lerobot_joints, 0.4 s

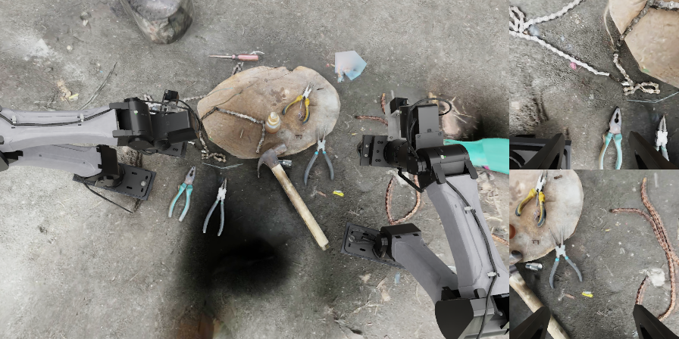R joints 22 59 51 -59 -4 11, 206 -267 158, 32 21 -92, 23 -96 -14, 82. L joints -64 65 44 -63 -11 -68, 113 224 97, 21 2 -98, 7 -100 -1, 63. Camera -97 -49 979, 21 6 -98, 26 -97 0
{"right_j1.pos": 22.4, "right_j2.pos": 59.0, "right_j3.pos": 51.4, "right_j4.pos": -59.3, "right_j5.pos": -3.6, "right_j6.pos": 11.2, "right_grip.pos": 89, "left_j1.pos": -64.0, "left_j2.pos": 65.2, "left_j3.pos": 43.8, "left_j4.pos": -63.5, "left_j5.pos": -11.0, "left_j6.pos": -67.6, "left_grip.pos": 68}

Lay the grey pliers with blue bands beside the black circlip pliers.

{"right_j1.pos": 34.4, "right_j2.pos": 60.2, "right_j3.pos": 39.4, "right_j4.pos": -43.5, "right_j5.pos": -2.0, "right_j6.pos": 21.4, "right_grip.pos": 89, "left_j1.pos": -45.4, "left_j2.pos": 59.1, "left_j3.pos": 44.0, "left_j4.pos": -68.6, "left_j5.pos": -4.9, "left_j6.pos": -44.8, "left_grip.pos": 70}
